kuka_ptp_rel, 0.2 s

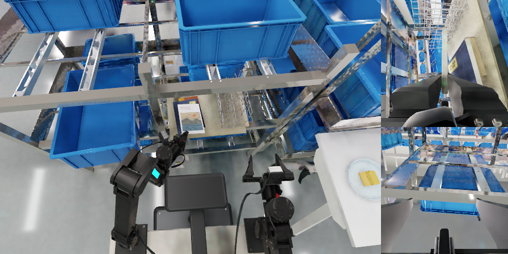R joints 1 1 0 1 1 -3, 244 -258 236, 100 -2 -1, 2 100 -4, 87. L joints -26 128 37 75 6 -86, 410 17 76, 80 -54 -25, -21 13 -97, 8. Camera 71 20 979, 38 -2 -92, -5 -100 0

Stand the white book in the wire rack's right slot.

L: PTP_REL {A1 0.02, A2 0.06, A3 0.02, A4 0.07, A5 0.03, A6 0.01}
L: GRIP(0.0)
